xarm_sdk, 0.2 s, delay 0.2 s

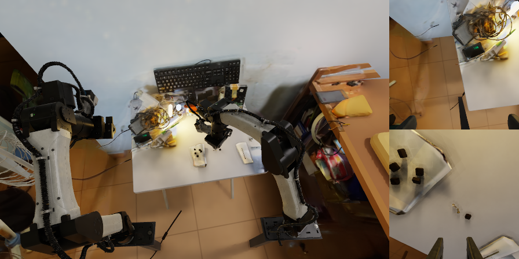R 336 -58 62, -3 -2 -100, 77 -64 -1, 26. L 275 355 301, 47 -1 -88, 1 -100 2, 94. Camera -106 37 848, 56 0 -83, -3 -100 -2
right.set_servo_cartesian([335.9, -57.9, 62.4, -179.6, 1.8, 50.3])
right.set_gripper_position(231)
left.set_servo_cartesian([274.7, 354.6, 301.1, 178.9, -27.7, 0.8])
left.set_gripper_position(850)

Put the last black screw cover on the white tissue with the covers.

right.set_servo_cartesian([343.9, -80.7, 44.9, -179.9, 1.1, 53.8])
right.set_gripper_position(234)
left.set_servo_cartesian([274.7, 354.5, 301.3, 178.9, -27.8, 0.9])
